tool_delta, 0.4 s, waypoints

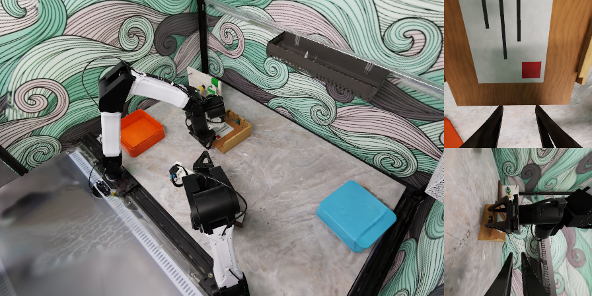R -60 684 534, 4 -1 100, 0 -100 -1, 15. L -75 765 660, 9 99 8, 66 0 -75, 53. Camera 821, 0 77 64, 100 0 0

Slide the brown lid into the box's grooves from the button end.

R500500500500500500501 L522500502499499499501
